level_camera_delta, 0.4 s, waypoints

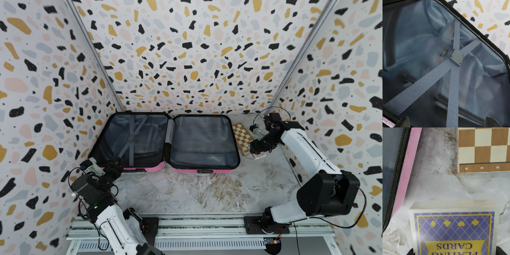R 363 639 384, -6 98 19, 95 0 33, 60. L -367 622 291, -15 32 93, 76 -57 31, 65. Camera 802, 1 77 64, 100 -1 0

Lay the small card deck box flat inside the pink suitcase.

R383505576499494500485 L477531470506497445490
